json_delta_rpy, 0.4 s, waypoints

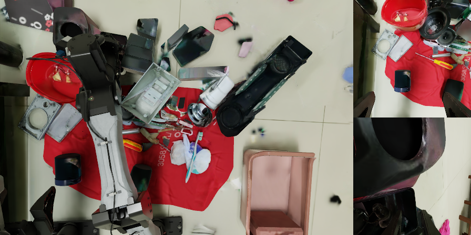R 649 -14 112, 75 8 -66, 66 -20 72, 27. L 280 101 296, 46 0 -89, 0 -100 -1, 92. Camera 464 -167 693, -7 -9 -99, 1 -100 9

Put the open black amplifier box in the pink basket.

{"right": {"position": {"x": 22.6, "y": 0.6, "z": -21.8}, "rotation": {"roll": 0.0, "pitch": -0.1, "yaw": 0.0}, "grip": 0.31}, "left": {"position": {"x": 0.0, "y": 0.0, "z": 0.1}}}
